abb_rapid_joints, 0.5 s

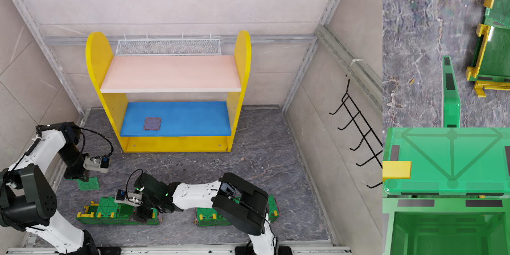R joints 66 113 67 1 -17 -16, 159 175 77, 1 74 -67, 100 -1 0, 81. L joints 12 97 76 -79 -1 93, 252 360 130, -17 -5 -98, -97 -15 17, 6. Camera -123 -52 888, 64 0 -77, -1 -100 -1
T_ROB_R: MoveAbsJ [66.0,113.3,66.5,1.4,-17.3,-15.9], vmax, fine, tool0;
T_ROB_R: g_MoveTo 81.0;
T_ROB_L: MoveAbsJ [12.4,97.2,75.7,-79.0,-0.7,92.9], vmax, fine, tool0;
T_ROB_L: g_MoveTo 5.6;

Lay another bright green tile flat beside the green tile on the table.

T_ROB_R: MoveAbsJ [66.0,113.2,66.4,2.0,-17.8,-16.1], vmax, fine, tool0;
T_ROB_R: g_MoveTo 67.7;
T_ROB_L: MoveAbsJ [0.6,100.2,71.6,-62.1,-31.7,37.8], vmax, fine, tool0;
T_ROB_L: g_MoveTo 0.0;
